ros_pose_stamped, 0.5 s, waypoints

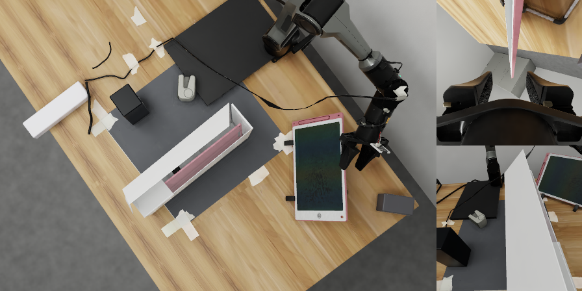R 83 393 198, 72 45 -53, -70 51 -51, 48. Camera 413 272 1483, -7 -9 -99, -81 59 0
pose: {position: {x: 0.0829, y: 0.3927, z: 0.1984}, orientation: {x: -0.495, y: 0.722, z: -0.019, w: 0.483}}
gripper: {position: 0.0475}

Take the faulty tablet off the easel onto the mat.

pose: {position: {x: 0.1012, y: 0.3779, z: 0.1673}, orientation: {x: -0.499, y: 0.722, z: -0.018, w: 0.478}}
gripper: {position: 0.0462}
